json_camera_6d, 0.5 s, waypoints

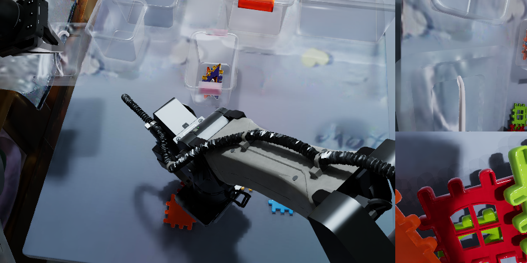R 24 121 742, 2 44 90, 66 -68 32, 16. L -225 -135 707, 45 22 87, 89 -17 -42, 5. Camera 726, -4 -46 -88
{"right": {"position": [0.024, 0.121, 0.742], "rotation": [-0.752, -0.583, 0.306, 0.658, -0.680, 0.322], "gripper": 0.016}, "left": {"position": [-0.225, -0.135, 0.707], "rotation": [-0.056, -0.961, 0.270, 0.893, -0.169, -0.416], "gripper": 0.005}}

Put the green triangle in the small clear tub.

{"right": {"position": [0.053, 0.140, 0.725], "rotation": [-0.748, -0.570, 0.340, 0.662, -0.674, 0.327], "gripper": 0.012}, "left": {"position": [-0.225, -0.135, 0.707], "rotation": [-0.056, -0.961, 0.270, 0.893, -0.169, -0.416], "gripper": 0.000}}
